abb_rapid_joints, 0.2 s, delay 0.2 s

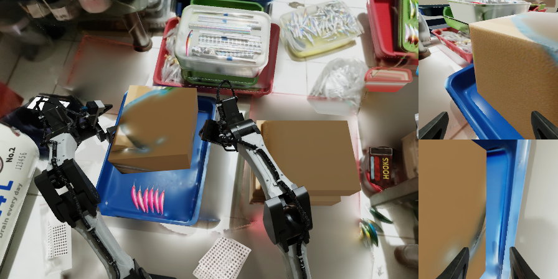R joints 29 140 123 -44 -20 35, 488 102 72, 24 52 -82, 5 -85 -52, 46. L joints 38 143 108 -27 74 60, 510 427 82, 70 -67 -24, -69 -72 1, 93. Camera 94 41 950, 39 5 -92, 14 -99 0
T_ROB_R: MoveAbsJ [28.6,140.0,122.8,-43.7,-19.9,35.0], vmax, fine, tool0;
T_ROB_R: g_MoveTo 46.1;
T_ROB_L: MoveAbsJ [38.4,143.0,108.1,-26.9,74.1,60.1], vmax, fine, tool0;
T_ROB_L: g_MoveTo 93.4;

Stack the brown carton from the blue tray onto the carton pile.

T_ROB_R: MoveAbsJ [27.4,141.1,122.6,-47.3,-17.8,34.6], vmax, fine, tool0;
T_ROB_R: g_MoveTo 47.6;
T_ROB_L: MoveAbsJ [39.7,143.1,108.8,-26.6,74.2,60.0], vmax, fine, tool0;
T_ROB_L: g_MoveTo 94.0;
